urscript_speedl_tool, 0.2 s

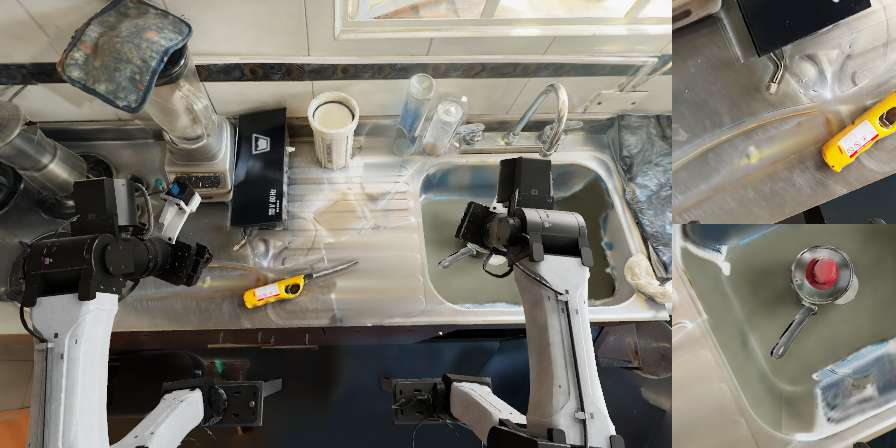R 277 629 234, 16 92 36, 92 -1 -39, 66. L -254 610 188, 15 93 35, 93 -1 -36, 72. Camera 841, 0 93 37, 100 0 0

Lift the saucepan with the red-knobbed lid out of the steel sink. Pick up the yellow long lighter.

speedl(in_tool([-0.019, -0.002, 0.130, -0.27, -0.10, 0.65]), a=5) # right
rq_move(76) # right
speedl(in_tool([-0.028, 0.079, 0.093, -0.25, -0.10, 0.58]), a=5) # left
rq_move(61) # left
